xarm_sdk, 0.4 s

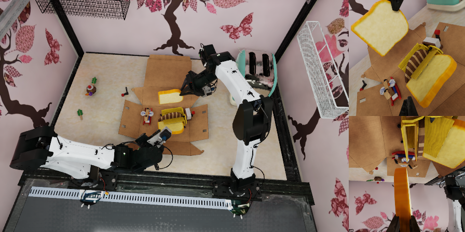R 345 -50 200, -10 69 -71, -97 -23 -8, 12. L 177 40 149, 90 -29 -33, -44 -73 -53, 0. Camera -184 -35 915, 50 1 -87, 6 -100 2
right.set_servo_cartesian([345.0, -50.3, 199.8, -173.2, 44.0, -72.2])
right.set_gripper_position(111)
left.set_servo_cartesian([177.0, 40.2, 148.5, -122.4, -51.4, -81.7])
left.set_gripper_position(0)

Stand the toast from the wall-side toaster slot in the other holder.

right.set_servo_cartesian([334.3, -44.2, 189.1, -178.7, 46.2, -74.8])
right.set_gripper_position(64)
left.set_servo_cartesian([177.0, 40.3, 148.3, -122.5, -51.4, -81.7])
